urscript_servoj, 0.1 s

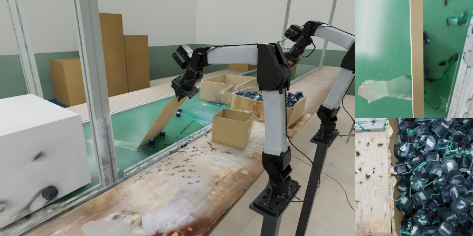R joints -13 77 98 -84 -7 -12, 278 -353 315, 47 2 -89, 2 -100 -1, 95. L joints 1 100 95 -47 11 77, 462 284 243, 61 -18 -77, -79 -22 -57, 4. Camera -184 967 513, 65 -67 -36, -72 -69 0
servoj([-0.2236, 1.3491, 1.7048, -1.4575, -0.1165, -0.2131]) # right
rq_move(0) # right
servoj([0.0151, 1.7418, 1.6604, -0.8256, 0.1883, 1.3466]) # left
rq_move(244) # left

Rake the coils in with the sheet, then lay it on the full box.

servoj([0.0121, 1.7325, 1.7406, -0.8370, 0.2021, 1.3538]) # left
rq_move(255) # left
